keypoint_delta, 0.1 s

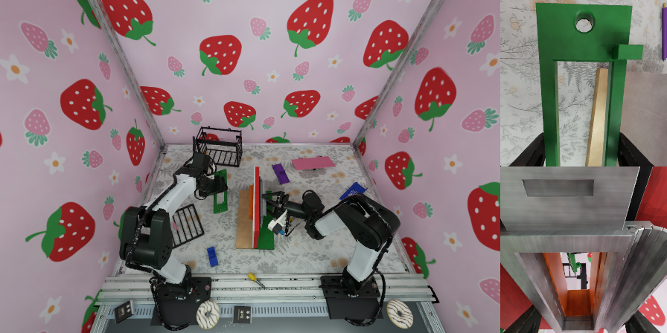R 59 720 397, -96 0 29, 0 -100 0, 72. L -130 752 471, 34 88 33, 92 -38 7, 60. Camera 878, 0 78 62, 100 0 0

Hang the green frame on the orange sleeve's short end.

R500500500500459500500541500 L487473480502469524587454533
